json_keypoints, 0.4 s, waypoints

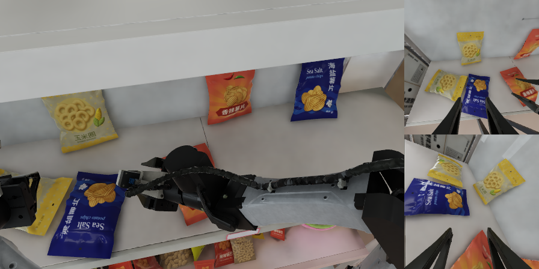R 270 171 146, 52 73 -44, 81 -27 52, 60. L 201 347 280, 86 3 -52, 4 -100 0, 40. Camera -63 69 682, 64 -5 -76, -8 -100 0
{"right": {"points": [206.9, 83.1, 198.1, 237.2, 181.6, 124.9, 301.9, 160.2, 166.1]}, "left": {"points": [98.8, 343.4, 341.6, 202.6, 317.1, 279.6, 200.3, 377.5, 279.6]}}

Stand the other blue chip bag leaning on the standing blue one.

{"right": {"points": [187.8, 124.6, 181.4, 208.9, 205.1, 86.3, 260.1, 221.3, 144.3]}, "left": {"points": [98.8, 343.4, 341.6, 202.6, 317.4, 279.6, 200.4, 377.4, 279.7]}}
